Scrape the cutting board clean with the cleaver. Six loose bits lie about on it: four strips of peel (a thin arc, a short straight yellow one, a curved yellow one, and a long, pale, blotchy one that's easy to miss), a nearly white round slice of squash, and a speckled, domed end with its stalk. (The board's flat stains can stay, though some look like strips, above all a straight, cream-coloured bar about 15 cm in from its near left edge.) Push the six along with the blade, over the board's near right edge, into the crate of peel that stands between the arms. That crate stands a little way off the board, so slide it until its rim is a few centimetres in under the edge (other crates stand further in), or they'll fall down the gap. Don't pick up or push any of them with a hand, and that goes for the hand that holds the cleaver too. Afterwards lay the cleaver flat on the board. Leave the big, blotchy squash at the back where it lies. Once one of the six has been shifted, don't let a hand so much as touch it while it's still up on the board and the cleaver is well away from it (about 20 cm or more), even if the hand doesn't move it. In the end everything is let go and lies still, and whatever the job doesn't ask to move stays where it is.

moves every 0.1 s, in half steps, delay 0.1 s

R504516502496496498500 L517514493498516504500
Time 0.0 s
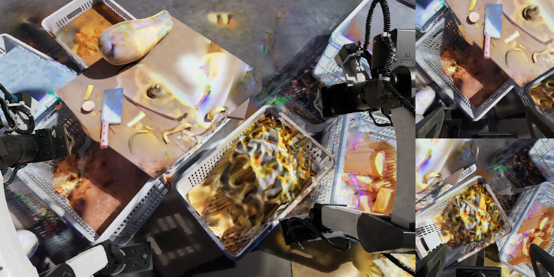C567 R577643335490589544598502518094 L402643310493589544599499517094

R508530505492494497500 L533528489498532506500
R511544507490490495495 L546538484497546510495
R513546513490488495495 L556528483503554512495
R517546517493488493494 L559518485507558513494
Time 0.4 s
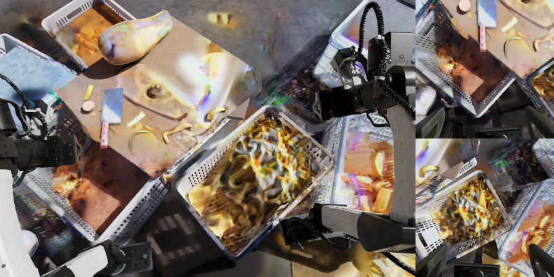C567 R577647334490591539598502521091 L406650308497592539600502505091

R516544519495486494500 L561518485509560511500
R515544517495486494500 L561522487507560511495
R517544517495486494500 L561526487505560510500
R517544517492486495495 L561526487505560508500
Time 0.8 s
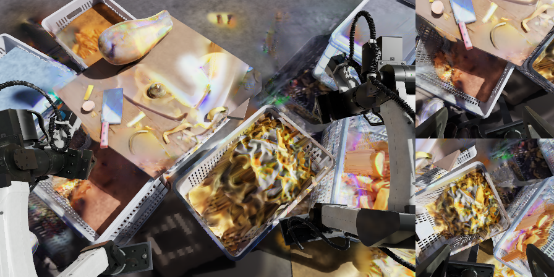C567 R579655336490594533596500527087 L415656305502593537597507477085

R519546518492488495495 L559526487505560508500
R519548516492488495494 L559526485505560508495
R517548513493486493500 L561526485505560508495
R517546513493486493495 L562526483505560506494
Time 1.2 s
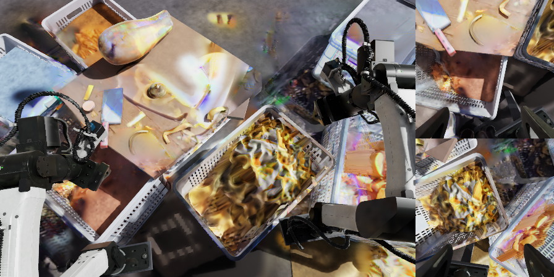C567 R581662337491596528594500533081 L423663302508594533586510450081

R519546516493486493500 L560528483505558506500
R521548514491488493500 L558528483503558506495
R521550512491488493500 L558528483503558506500
R521550512491488493495 L558530483503558506500
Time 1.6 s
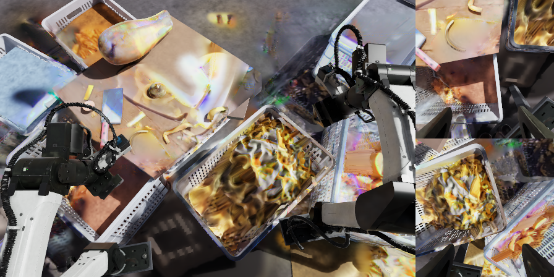C567 R583669339491597522592499539077 L432670299512595528568512428075

R521550510491488493495 L556532483503558506500
R521548510491488493494 L556530481503558508495
R521550510489488493500 L554530482503556508495
R521550508489488493495 L552532482501556508494
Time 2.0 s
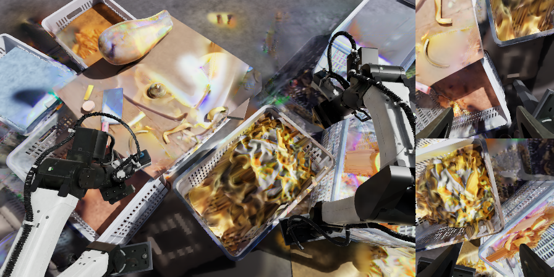C567 R585677341493598517590499545071 L441676296516596522544513411072

R521552508489488493500 L548536482499554510500
R522552506489488493500 L548540482499554510495
R522552506489488493500 L550542482497554512500
R522552506487488493495 L550542482497554512500
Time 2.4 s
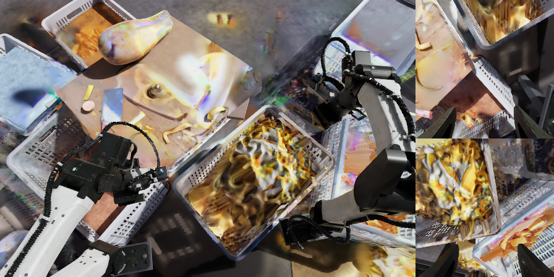C567 R587684342495599511587499550067 L450682292517597516517513402066

R522552504487488493495 L550542484497556510500
R522552504487488493494 L548544482497554510495
R522552502487488493500 L546544482497554510495
R522554500487488493495 L548542480497556512494
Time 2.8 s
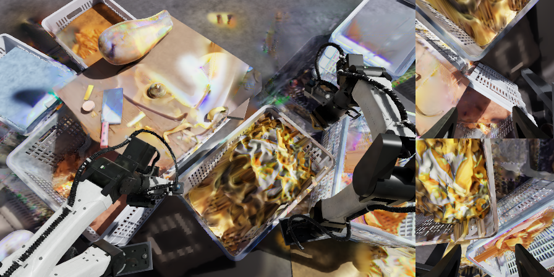C567 R589691344497600506583499555060 L458689289515598509488511401062

R522554500487488493500 L546542480497556512500
R522556498485488493500 L546542480497556512500
R522556498485488493500 L544544480495554512500
R520564498484490495495 L542548479495554512495
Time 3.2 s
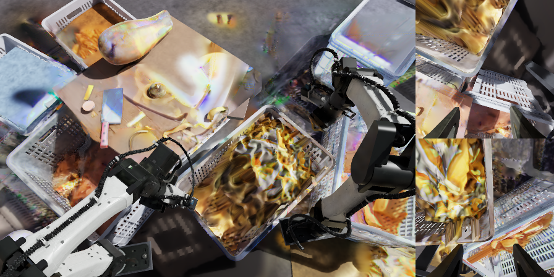C567 R591699346500600501580499560057 L466696287512599504461508408058

R518568496486490495495 L540550479495552510495
R518572496486492495495 L536554483495548508494
R518574496488492495500 L534562483495544508500
R516582495490494495500 L527564484495538508500
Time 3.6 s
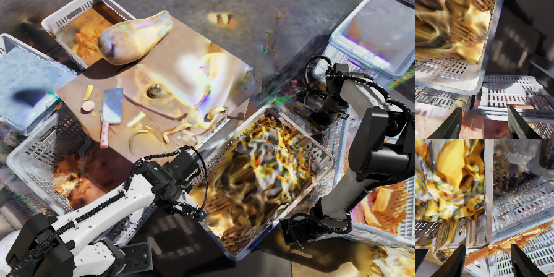C567 R592709347503600496577501564051 L473704284508600499440504420051

R515584493492496497500 L523558484497534508500
R511580493494498498500 L517546487498528506500
R510554495 L509528491498520504500
R510530497 L501532490498514504500
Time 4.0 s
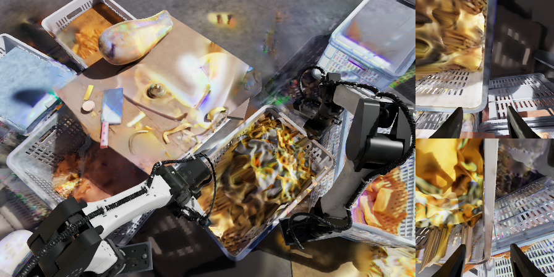C567 R593721347504600493575502566051 L477713283505600498428502430051

R508514495 L495536490498510504500
R507510491 L493542487496508506500
R507510485494500499500 L493538487496506506500
R506510482492500499500 L495530490496506504500
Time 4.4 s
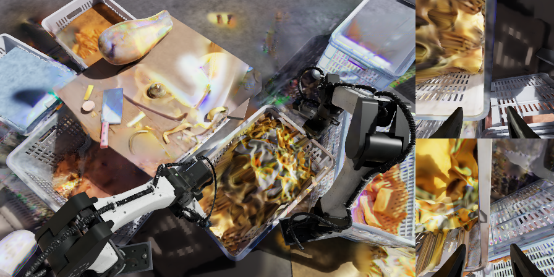C567 R594722348505600496575499566051 L478718283504600498426502433051

R506510482492500501500 L495524490496506504500
R503506486494500501500 L493524489496504504500
R501504488 L491524487496504506500
R499500490 L491524485496504506500
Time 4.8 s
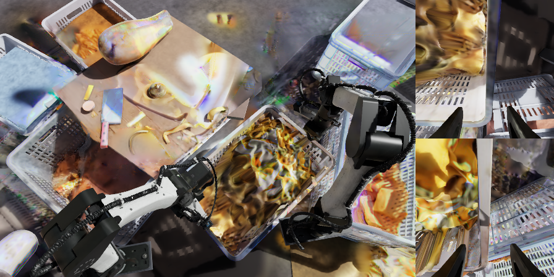C567 R595723347505600494575501566051 L478721284505600498426503433051

R497500494 L491520485496504506500
R497498494 L491514487496504506500
R499498494 L489510487494504505500
R499498494 L489508487494504505500
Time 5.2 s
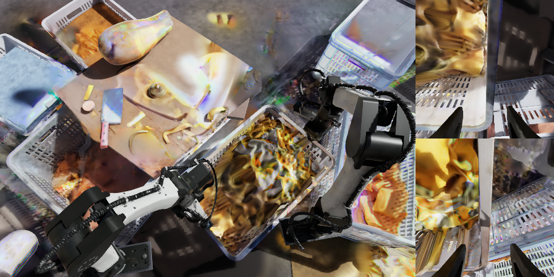C567 R595724347505600494575501566051 L479724284505600499426503433051

R496498496 L487506485494504505500
R498498496 L487506485494504505500
L487506485494504505500
L487506485494502505500
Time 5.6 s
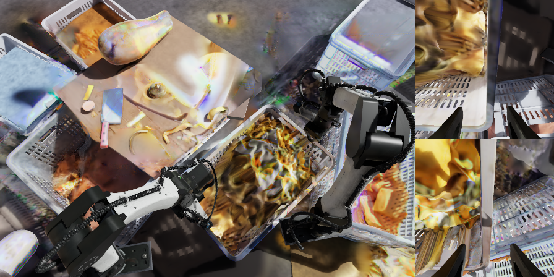C567 R594723346504600492575502566051 L479724284505600499425503434051

L489504487494502505500
L491502487496502506500
L493500489
L495500492
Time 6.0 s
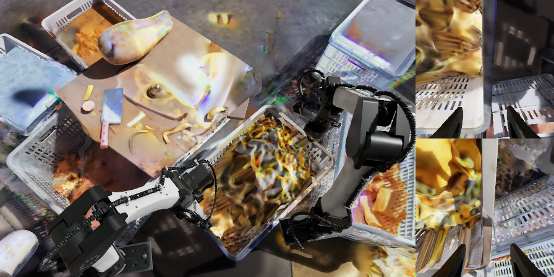C567 R594723346504600492575502566051 L478724283504600497425501434051

L496500496
hold
hold
hold
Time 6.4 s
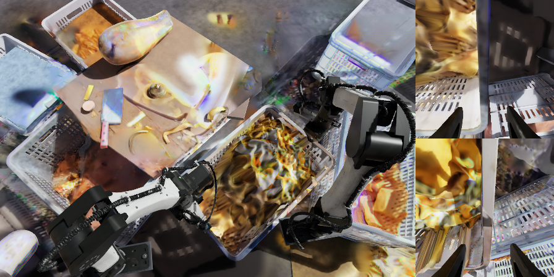C567 R594723346504600492575502566051 L477724282502600496424499435051

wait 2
R502530504 L504528502500500498495
R504560504 L506558502500500498495
R502558504 L506554504
R503564508 L513552511504500494500
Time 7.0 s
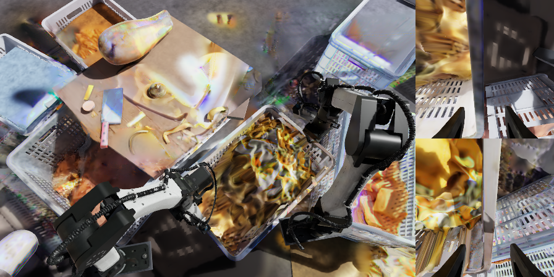C567 R594727345504599490575504566051 L475730280499600493425495435046

R504560518508500499500 L523548518509500489500
R506554523510500497500 L523546518509500489500
R505548516508500499500 L519540514507498491500
R505530516508500499494 L521520518507500489500
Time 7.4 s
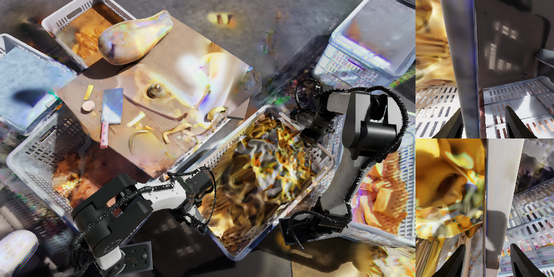C567 R594735344504599488575505566051 L475738280498600493424494435046

R504516518510500499494 L523508518507498489500
R505512516508500499500 L519502514507500491500
R503510512506500499500 L515500511505498492500
R503510510506500499500 L513500509504498494500
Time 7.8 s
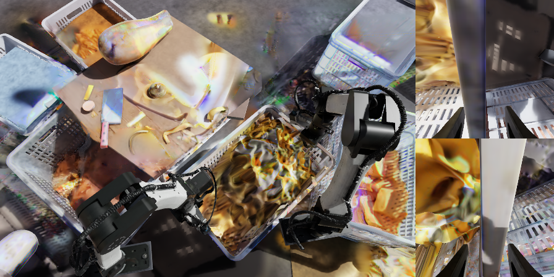C567 R594737345504599489575504566045 L476739281500600494424496435046

R503510510506500499500 L511500509504498494500
R501510508504500498495 L509500507502498494493
R502508504502500500495 L508500505502498496493
R502504502 L504500502
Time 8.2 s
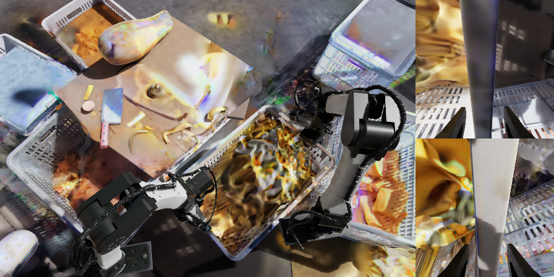C567 R594738346504600491575502566042 L477739282502600496424498435042

hold
hold
hold
R500500500500500500460 L500500500500500500460
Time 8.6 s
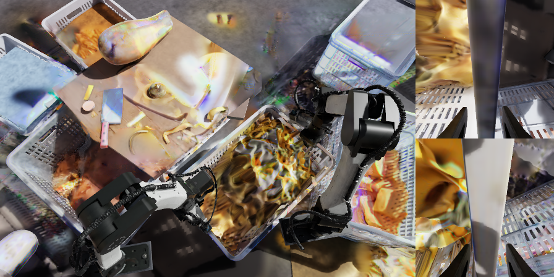C567 R595738346504600492575502566041 L477739282502600496424499435040

R500500500500500500460 L500500500500500500460
R500500500500500500482 L500500500500500500482
R502500502502500498487 L500500500500500500486
R504500502502500498487 L500500500500500500486
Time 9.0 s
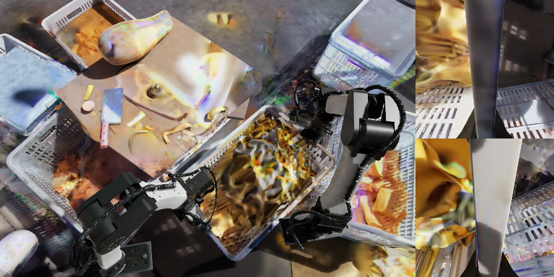C567 R594738346503600491575503566014 L477739282502600496424499435014

R502500502502500498487 L500500500500500500486
R503486506 L515488509502500494490
R503472512504500498490 L528478520507500489490
R503458516506500499490 L540466529511500483490
R502444520508500499490 L553454541516500477490
R504436522510498499490 L562446545518500473490
R504426524510498499490 L570438552521500470490
R502424528510498499490 L570436554521500470490
R501422530512498499490 L572434556521500470490
R499422536512498499490 L569434562521500470490
R499420540512498499490 L567434566521500470490
R494418550512498499490 L566434572521500470490
R491416559512498499490 L564432578523500470490
R486414573514496499490 L559432589523500470490
R483412583514496499490 L556432597523498470490
R476410588516494499490 L550432603524498472490
R470408592516494499490 L548432602522498474490
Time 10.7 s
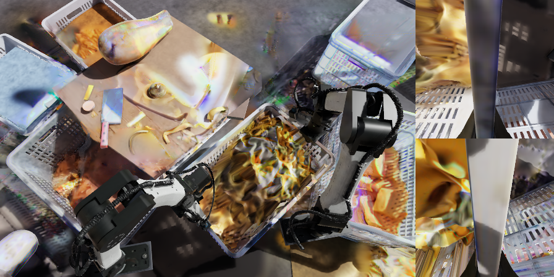C567 R594738349503599490576504565014 L477739285504600497424501435014

R470406592518494500490 L546434602524498476490
R470404594520494500490 L546434602524498476490
R500500500500500500490 L500500500500500500490
R500500500 L500500500
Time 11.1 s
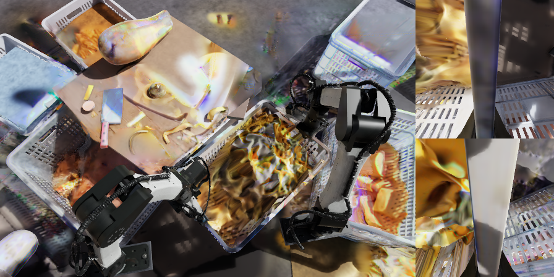C567 R592738352504599489576504565015 L475739288505600496424501435014

L502496500
R498498502 L506496495
R496498502 L506496495
R496482506504498500490 L519484508504498494490
R495466508 L533472519509500489490
R495450512506498502490 L546460530513500483490
R495434514508498503490 L557448541518500477490
R495424516508498503490 L566438548522500474490
R494414518510498503490 L574430554525500470490
R494410520510496503490 L575428559525500470490
R494408522510496503490 L573426558525500470490
R492408527510496503490 L571426564525500470490
R487406533510496503490 L569426568525498470490
R482404543510496503490 L566426574525498470490
R478402552512494503490 L561424581525498470490
R472400566512494503490 L557424589527498470490
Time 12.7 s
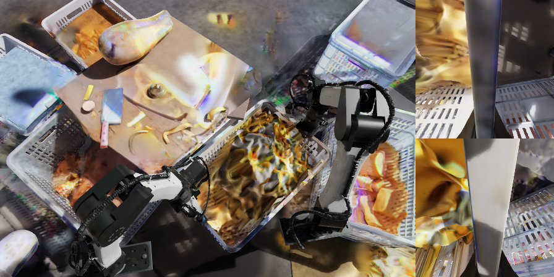C567 R592738353504599489576504565015 L475739288505600496424501434014

R465398577512494503490 L550424599527498470490
R459396583514494503490 L545424606527498470490
R455394584516494505490 L539426610528498472490
R453392584518494506490 L537426609528498474490
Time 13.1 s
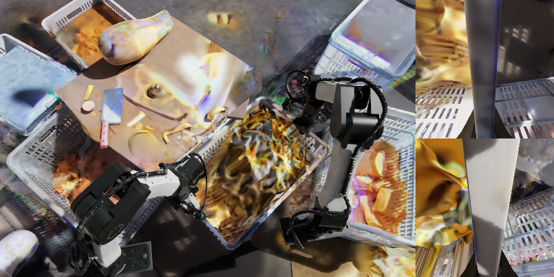C567 R589738357505599487574505567015 L473739291506600496426502433014

R453388582518494506490 L537426608528498474490
R500500500500500500490 L500500500500500500490
R500500500 L500500500
hold
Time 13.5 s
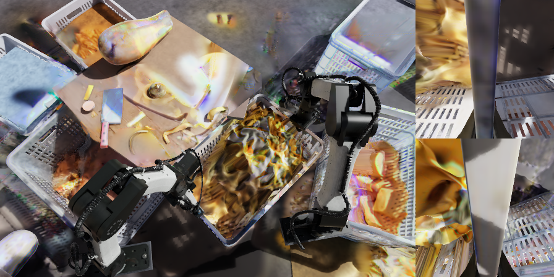C567 R587738360506599487574504567015 L472739294507600496426502433014

R496496498 L500494502
R496496498 L502494502
R494478501504498502490 L513482515506500495490
R494460505504498502490 L526470528511500489490
R493442507506498504490 L539458539515500483490
R493426509508498505490 L550446550520500478490
R493412511508498505490 L559436559524500474490
R493400511510496503490 L567426568527500470490
R493398513510496503490 L566424570527500470490
R491396515510496503490 L566422570527500468490
R488396519510496505490 L564422574527500470490
R484394525510496505490 L562422577527500470490
R479392532510496505490 L557422581527500470490
R473390540510494505490 L553422587529500470490
R466388549512494505490 L546422594529500470490
R461386561512494505490 L540422602529498470490
R456384565514494505490 L535422603528498472490
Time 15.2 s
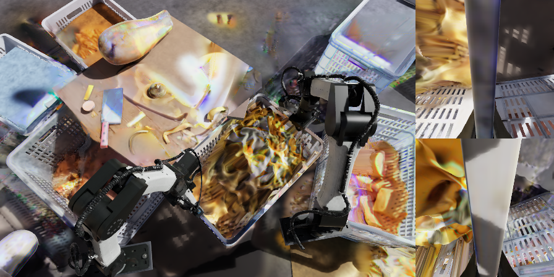C567 R587738361506599486574504567015 L471739294507600496426503433014

R452386566513494507490 L531424605530498474490
R455386560515496507490 L529424607532500477490
R453386556515496507490 L527424609534500477490
R456390550517498507490 L523428606534502481490
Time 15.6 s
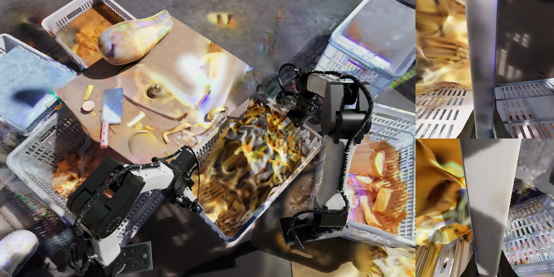C567 R585737364508599485573505568015 L472739295511599494428504431014

R458394547517498509490 L521430604534502483490
R458414543515500507490 L512442593529502488490
R460432541513500507490 L503454583527502494490
R461452539511500507490 L492468570520502498490
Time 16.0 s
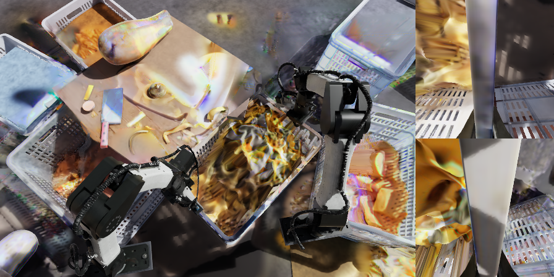C567 R585737365508598485573505569015 L472738295512599493428504431014

R461474535509500507490 L481480557516502503490
R463490533509500507490 L472490546511502507490
R463506531507500507490 L463500535507500511490
R463502535509500507490 L465498535507500511490
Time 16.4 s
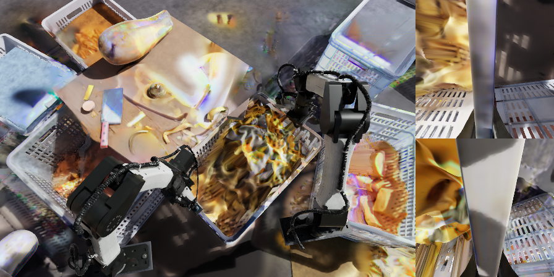C567 R586738364509598483573505568015 L472739295512599493428504431014

R461500539511498509490 L465496535509500511490
R460498541511498509530 L465496535509498511530
R460498541511498509530 L465496535509498511530
R461496537511498509523 L469496534507500511523
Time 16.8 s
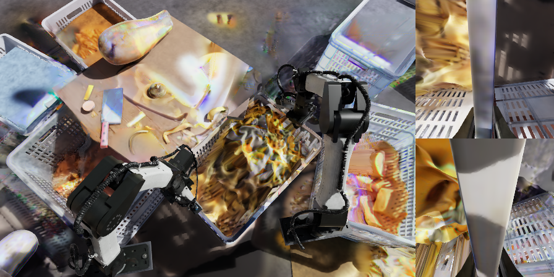C567 R585738365509598484573504568031 L470739296511599494428504430031

R468494521507500509500 L484494521505504506500
R477494512503502506500 L495494512504506504500
R487496507 L496496504
R496452502 L496456500
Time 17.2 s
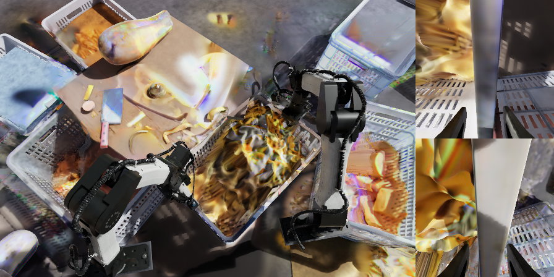C567 R581738368506599488572504569043 L467739300508600498428504431042

R500412496 L498416500
R497374488500502500506 L491394507500490498500
R496342480502504500506 L485392511502484494500
R491324469508508503505 L471412506499476494500
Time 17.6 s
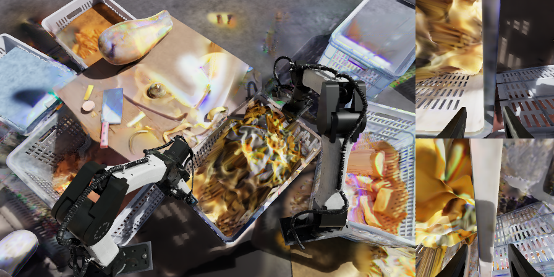C567 R580731370505599488573504568047 L467728302508600500428506431042

R487324463510512505500 L466428497494474496500
R484348450509514507500 L472440500495472494500
R481374440509516507500 L480448504497470490500
R481398436507516507500 L484456505499472488500
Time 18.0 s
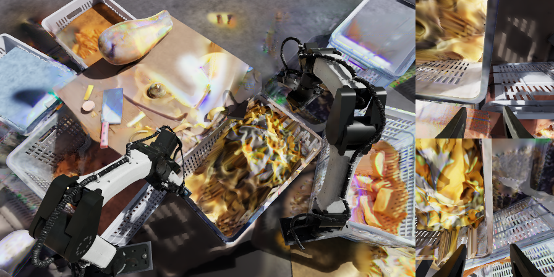C567 R578708369502600498577500564050 L461717304509600501436506424042

R478410428507518509500 L487458507499472486500
R476412428511522511500 L489458509499470486500
R476414428513522511500 L491458511501470484500
R476410430517524511500 L491456513503470484500
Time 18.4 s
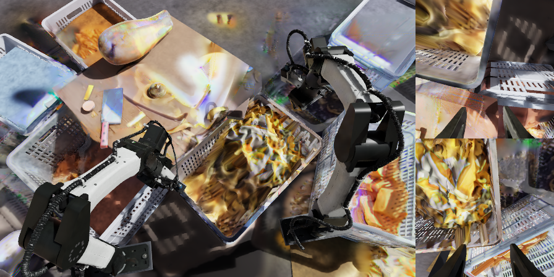C567 R575695362498600506582499557050 L456713306510599503446508416042

R475412434519524512500 L491456513503470484500
R475418434517524511500 L493456515503470484500
R477420434517524511500 L493456517503470484500
R477422434517526511500 L493454517504470482500
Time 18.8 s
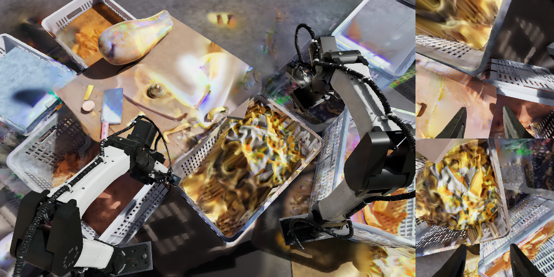C567 R571681355493598518588497548050 L452708308513599506457511410042

R478424432517526511500 L493454517504470482500
R480424432517526511500 L493454517504470482500
R480426432517526511500 L493454517504472482500
R483434436517526509500 L495456516504472482500
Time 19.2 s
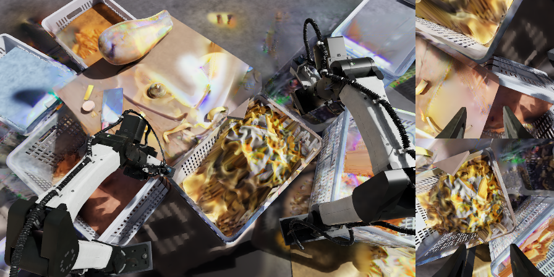C567 R566669348490595530593498538050 L448703311515598509469513406042

R490456449511520507500 L501464512503478484500
R498464456510520505505 L509474507503486486500
R503472462508518503505 L516480503503490488500
R503470462508516501500 L516482503503492488500
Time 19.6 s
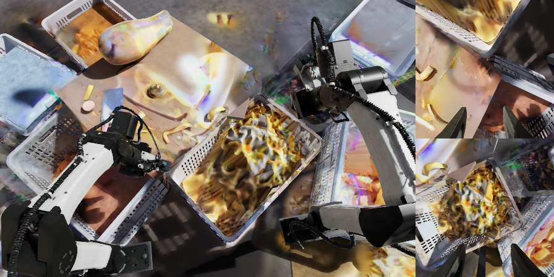C567 R562660342487592537595502530053 L446701312517598510477514404042

R505470464510514499500 L516482505505492490500
R509472469508514497500 L516482505505494490500
R512474473508512497500 L514484505505496490500
R514474477508512497500 L512490505505498492500
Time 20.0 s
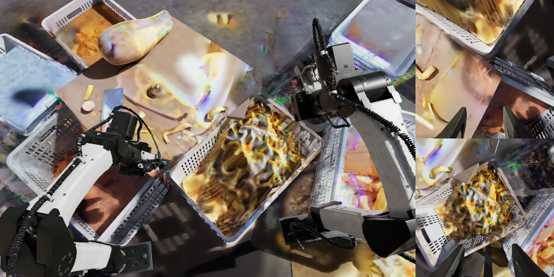C567 R560657339486591539597504526054 L447699312519598511480515403042

R514470479512512497500 L508494505
R512466479514510497500 L503498506
R512466481514510497500 L501500506
R515472485512508497500 L501500506
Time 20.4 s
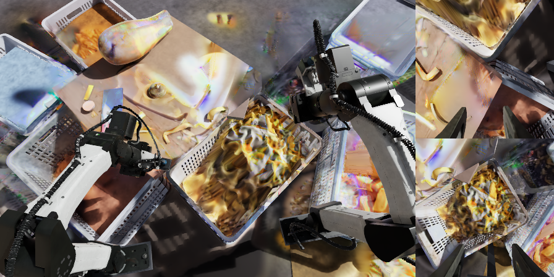C567 R560656337487590541597504523054 L448698312521597512481516403042

R517478489510506495500 L499500506
R517478491510506495500 L499500506
R517480491510506495500 L500500504
R517478491510504495500
